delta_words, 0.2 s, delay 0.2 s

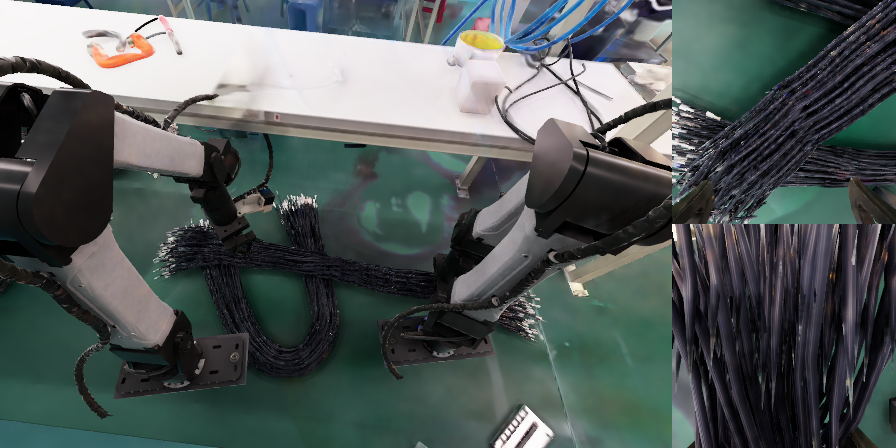R 294 649 236, 8 100 -3, -18 -1 -98, 66. L -208 573 330, 4 100 1, 62 -2 -79, 93. Camera 706, 4 84 54, 100 -5 0

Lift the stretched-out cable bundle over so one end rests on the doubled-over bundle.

R right 0 close 41 L right 8 up 6 near 4 tipnear 1 ccw 53 tipleft 1 open 1
